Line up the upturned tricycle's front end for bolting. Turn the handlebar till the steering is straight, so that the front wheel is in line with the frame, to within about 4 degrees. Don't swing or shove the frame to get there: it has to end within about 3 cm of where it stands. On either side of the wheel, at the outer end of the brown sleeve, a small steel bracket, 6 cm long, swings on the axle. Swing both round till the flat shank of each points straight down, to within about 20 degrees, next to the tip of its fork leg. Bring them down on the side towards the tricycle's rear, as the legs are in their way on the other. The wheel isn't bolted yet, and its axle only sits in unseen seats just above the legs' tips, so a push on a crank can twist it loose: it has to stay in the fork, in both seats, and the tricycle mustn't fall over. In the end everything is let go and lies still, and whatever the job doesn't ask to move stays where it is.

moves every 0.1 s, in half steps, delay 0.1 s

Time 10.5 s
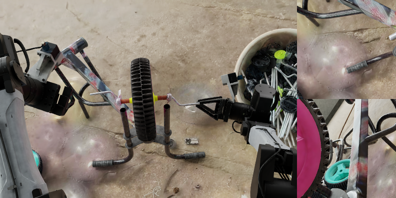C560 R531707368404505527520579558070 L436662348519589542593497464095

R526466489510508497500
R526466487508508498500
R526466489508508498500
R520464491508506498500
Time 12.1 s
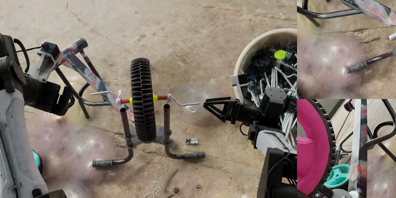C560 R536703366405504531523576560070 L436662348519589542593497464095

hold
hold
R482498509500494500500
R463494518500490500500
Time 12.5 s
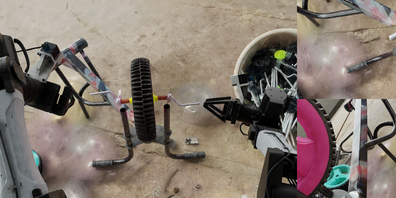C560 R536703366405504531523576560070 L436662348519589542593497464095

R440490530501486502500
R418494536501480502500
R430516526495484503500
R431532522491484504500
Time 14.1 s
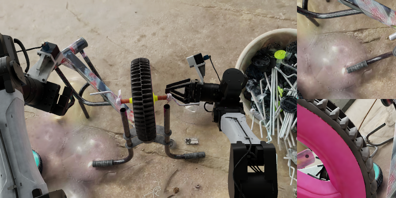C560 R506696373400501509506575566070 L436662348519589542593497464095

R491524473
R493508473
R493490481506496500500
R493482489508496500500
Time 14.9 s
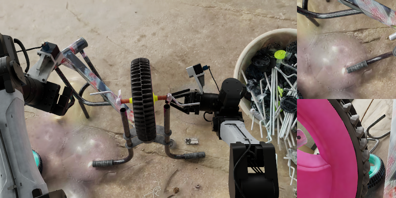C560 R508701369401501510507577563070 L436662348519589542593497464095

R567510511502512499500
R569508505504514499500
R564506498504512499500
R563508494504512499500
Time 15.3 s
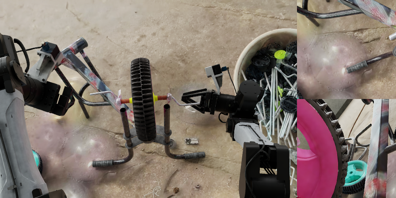C560 R520703371402501519513578561070 L436662348519589542593497464095

R550502495506510498500
R546496492508510498500
R538492488508508498500
R530490488508506498500
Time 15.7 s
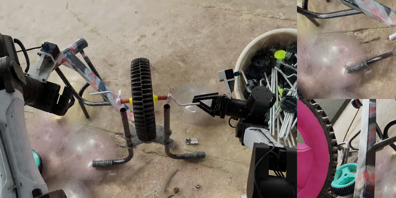C560 R529704370403501525517579559070 L436662348519589542593497464095

R524490490508504498500
R521494492508504498500
R518496491508502498500
R516496492506502498500
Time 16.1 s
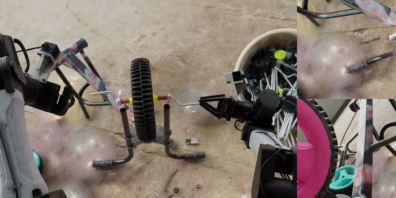C560 R533704368404501528519578560070 L436662348519589542593497464095

R516496492506502498500
R516494492506504498500
R511494495
R507494496
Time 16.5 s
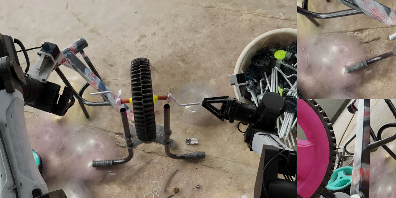C560 R536704367405501531520577560070 L436662348519589542593497464095

R502494499
R499496498
R501496498
R501496498
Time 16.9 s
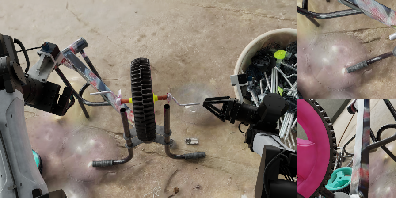C560 R536704367405501531521577561070 L436662348519589542593497464095

hold
hold
hold
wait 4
R493504506492502502506 L496512509498504501481
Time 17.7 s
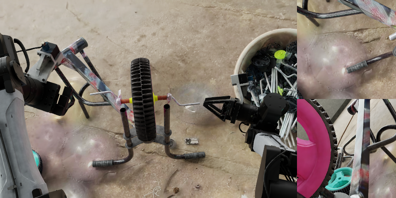C560 R536703367405501531521576561070 L436662348519589542593497464095

R488508509485506506506 L494524516499508502481
R477514516473510509500 L488542526497514503490
R470518520466514511500 L486558535495520503500
R459524525457518511500 L483570539493526506500
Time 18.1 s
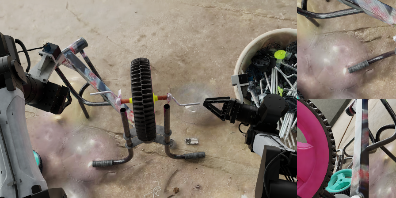C560 R535704368406501534521581555075 L435667350520590539592498460076

R451528525450520513500 L480576542493528506500
R453530525446522514500 L479582539495532505500
R461532525445524512500 L476586535497532505500
R475528521457522509500 L482566525499526504500
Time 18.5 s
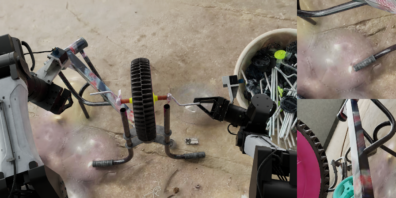C560 R528708370409504541520591535075 L432679356522592531585497448076

R480532518456522507500 L483566523499528502500
R479534514454522508500 L485570522501530502500
R480530511460518506500 L488564516498526501500
R477534508458520507500 L489576513498528499500
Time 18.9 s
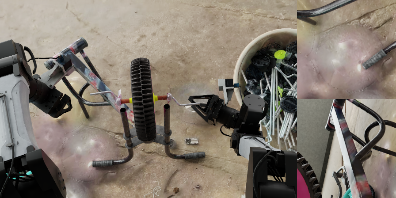C560 R526711372412509547520596518075 L430688358523593528579498439076

R479538506456522505500 L489578513498530499500
R483534505462520506500 L492566508499526498500
R484538502460520504500 L491574504497528497500
R486542502457524503500 L492580502499530496500
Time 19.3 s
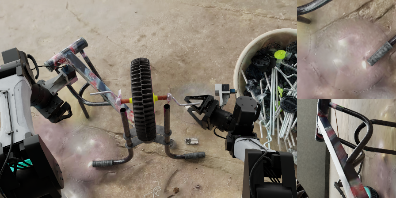C560 R523716372417517553519598498075 L427700360525594522570498429076

R489538499464520503500 L494568502498526494500
R491540496461522502500 L497576497497528495500
R492546494459524502500 L498580494498532494500
R494540493465520501500 L500568494498526492500
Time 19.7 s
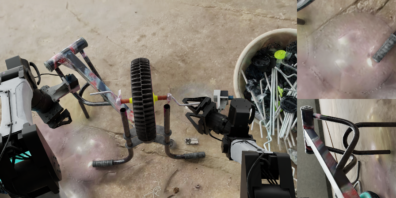C560 R523721371423526558517596480075 L425710360527595518561497421076

R495544489463522499500 L501576487497528490500
R498548486461524500500 L501580487497530490500
R498542486465522499500 L504568484498526492500
R500546484463524499500 L508576481497526490500
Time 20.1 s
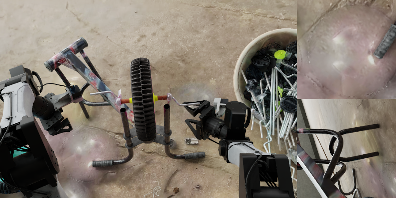C560 R523725369428534560515593466075 L424720359530594513551495414076

R503552479460526498500 L509580479499528490500
R501546479467522498500 L508568481499524490500
R504550474464524497500 L510576477497526488500
R507554471462528496500 L512578474499528488500
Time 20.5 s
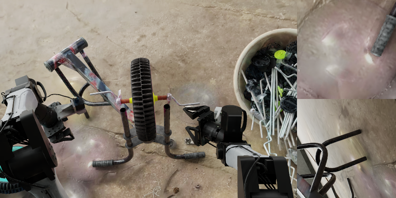C560 R523731366435544562512586451075 L424731357533594508541494409076

R506546474465524495500 L514566476499524488500
R506550469465526493500 L517572469498524486500
R509556464463528491500 L519576468500526485500
R508550467467524492500 L519564470499522488500
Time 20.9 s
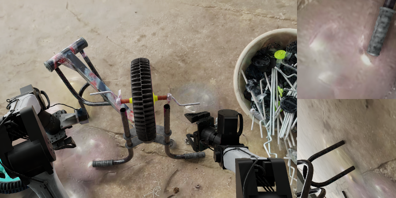C560 R525737362444556561507577436075 L425742354536593504528493404076

R510556460463526491500 L522572467498524486500
R513558455462528489500 L526574466498524486500
R510552458466524490500 L525562469499520488500
R508556450464526489500 L530570465496520486500
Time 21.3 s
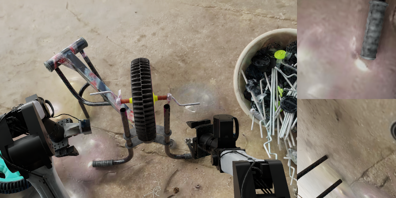C560 R526743357452566558504567426075 L427752351538592500518492402076

R509562446463528485500 L535572466499522488500
R508554450468524488500 L532562471499518488500
R503564448464524482500 L537566470497518488500
R501572442463524479500 L543566476499516488500
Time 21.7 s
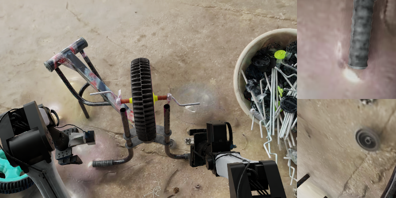C560 R527749350461576552499557418075 L428762348540592496510492401076

R499568449466520480500 L542556481499514490500
R491584459471516483500 L543554476497510488500
R489604472473512484500 L539548482496506491500
R485618481474510486500 L537548484496502491500
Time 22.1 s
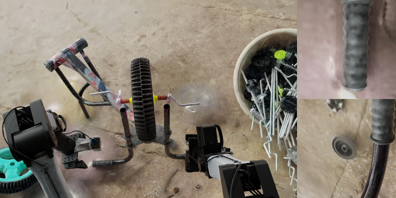C560 R525756346471584546498548412075 L432771347540591495504493400076

R485614491479508489500 L538544480496502491500
R489594499485508491500 L538538478493500489500
R495576505490508492500 L533532477493498489500
R498566507492506494500 L530528480493498489500
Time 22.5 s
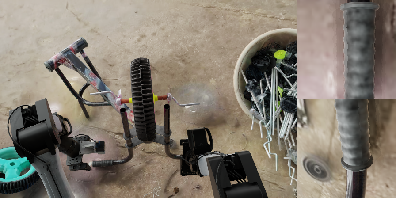C560 R522767346474587541498542409075 L435776347540592495502494400076

R496558501493504496500 L527522478491498490500
R497556497491504496500 L529518476491498490500
R496556493491504496500 L529516476491498490500
R496556493491504496500 L529516476491498490500
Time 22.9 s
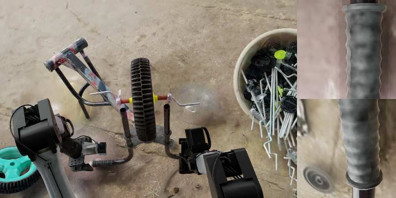C560 R521770349474587542498543410075 L436779347540592496502495400076

R496558491490504494500 L528518472489498490500
R496558491490504494500 L529520470489498490500
R496558491490504494500 L529518470489498490500
R498552486491504496500 L527514470489498490500
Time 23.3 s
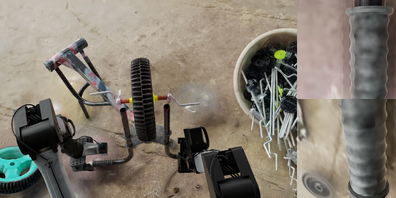C560 R521773351474587542498543410075 L436780348540592497502496400076

R500546484491504496500 L524512473489498490500
R502544483491504496500 L523510471489496488500
R501542481491504496500 L523508471489498488500
R501544481490504494500 L523508471489498488500
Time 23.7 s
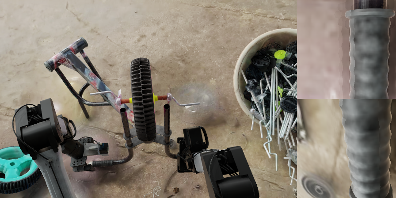C560 R521773351474587543497544410075 L437781348540592497502496400076

R501544481488504495500 L522506472489498490500
R501538481491502496500 L520506474489498490500
R502524485493502498500 L515502478490498494500
R502508491 L511500485493500496500
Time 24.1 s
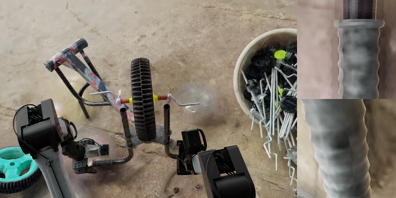C560 R520778349476588540497541409075 L439782345543590494503493400076

R503502495 L506498492
R501502496 L503498495
R501502496
hold
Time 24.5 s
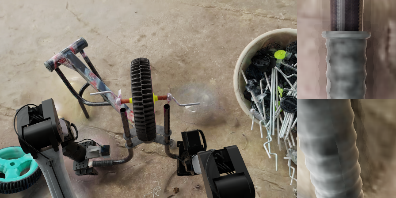C560 R521779349477589540497540408075 L440782344544589492502490400076

hold
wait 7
R498508501500500500494 L497500503502500501494
R499514502500500500494 L497500503502500501494
R499514504500500500488 L499500502502500501488
